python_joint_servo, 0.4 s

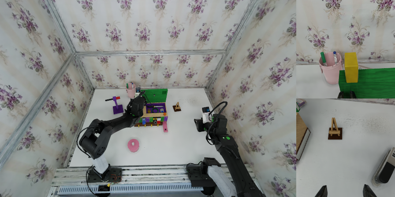R joints -5 46 34 -26 -10 -8, 277 -297 180, 80 11 -59, 13 -99 0, 49. L joints -34 102 60 29 -37 -5, 468 105 225, 98 5 -17, 5 -100 -4, 9. Camera -118 48 884, 64 -2 -77, -2 -100 0
right.servo_j([-0.088, 0.799, 0.592, -0.453, -0.168, -0.137])
right.gripper.move(0.049)
left.servo_j([-0.600, 1.779, 1.056, 0.499, -0.650, -0.093])
left.gripper.move(0.009)

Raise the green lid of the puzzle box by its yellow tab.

right.gripper.move(0.050)
left.servo_j([-0.562, 1.879, 1.163, 0.524, -0.596, -0.080])
